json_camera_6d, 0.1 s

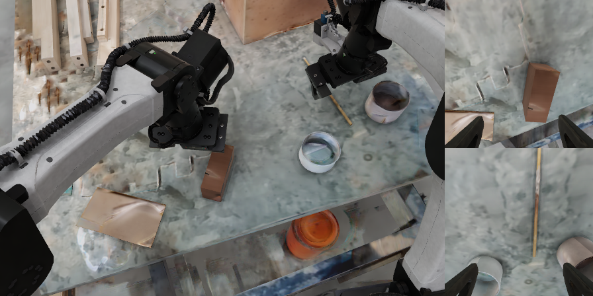R 236 -128 753, -1 34 94, 92 -37 14, 94. L -50 -10 665, 10 32 94, 99 7 -13, 80. Camera 718, -2 -45 -89
{"right": {"position": [0.236, -0.128, 0.753], "rotation": [-0.401, -0.862, 0.309, 0.916, -0.375, 0.142], "gripper": 0.094}, "left": {"position": [-0.050, -0.010, 0.665], "rotation": [0.105, -0.946, 0.307, 0.989, 0.068, -0.130], "gripper": 0.080}}

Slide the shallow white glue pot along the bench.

{"right": {"position": [0.219, -0.113, 0.711], "rotation": [-0.368, -0.918, 0.148, 0.927, -0.351, 0.128], "gripper": 0.094}, "left": {"position": [-0.129, -0.029, 0.665], "rotation": [-0.069, -0.948, 0.312, 0.995, -0.090, -0.052], "gripper": 0.080}}
